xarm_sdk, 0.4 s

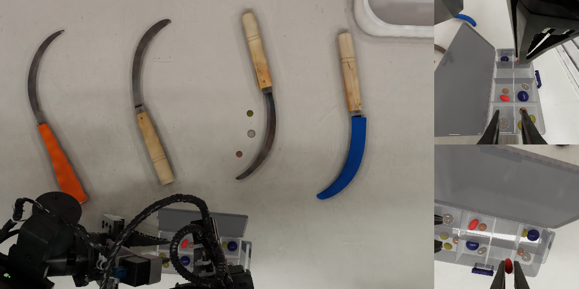R 129 -19 45, 26 0 -96, 19 -98 5, 9. L 156 63 33, -6 -88 -47, -100 8 -3, 24. Camera 277 0 676, 7 -3 -100, 0 -100 4
right.set_servo_cartesian([129.3, -19.4, 44.5, 177.1, -15.0, 11.6])
right.set_gripper_position(83)
left.set_servo_cartesian([156.0, 63.4, 32.7, -176.9, -61.9, -97.4])
left.set_gripper_position(213)

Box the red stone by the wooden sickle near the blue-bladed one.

right.set_servo_cartesian([132.1, -11.1, 42.8, 178.9, -16.9, 11.1])
right.set_gripper_position(14)
left.set_servo_cartesian([154.8, 64.5, 30.7, -177.8, -61.3, -96.3])
left.set_gripper_position(215)
